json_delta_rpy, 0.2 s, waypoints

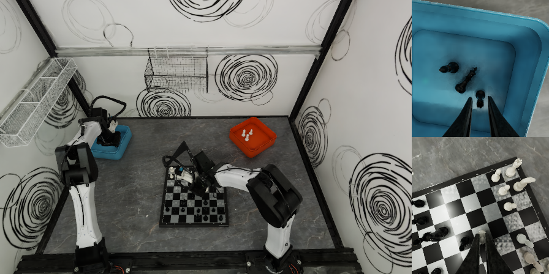R 291 -7 43, 18 47 -86, 93 -36 0, 9. L 552 394 32, 33 2 -95, -1 -100 -3, 26. Camera -135 -55 896, 64 -2 -77, -2 -100 0

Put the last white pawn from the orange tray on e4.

{"right": {"position": {"x": 0.4, "y": 0.3, "z": -2.3}, "rotation": {"roll": -0.4, "pitch": 0.4, "yaw": -0.4}, "grip": 0.06}, "left": {"position": {"x": 2.6, "y": 0.4, "z": 1.2}, "rotation": {"roll": -1.5, "pitch": -0.9, "yaw": -0.8}}}
